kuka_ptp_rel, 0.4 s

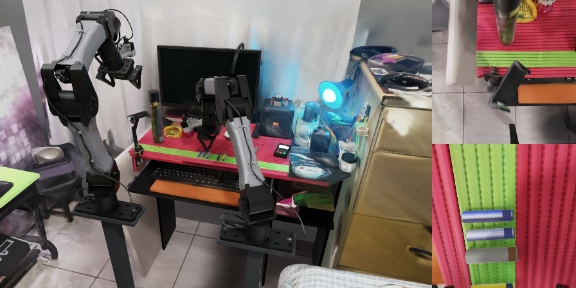R joints 31 135 119 -70 1 -57, 407 16 59, 5 2 -100, 100 -3 5, 70. L joints 11 75 98 -83 6 10, 274 271 327, 50 0 -86, 0 -100 -1, 91. Camera -626 -267 669, 84 21 -50, 24 -97 0

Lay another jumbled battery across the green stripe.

R: PTP_REL {A1 -12.68, A2 0.17, A3 0.28, A4 0.05, A5 0.11, A6 -9.02}
R: GRIP(71.1)
L: GRIP(91.7)
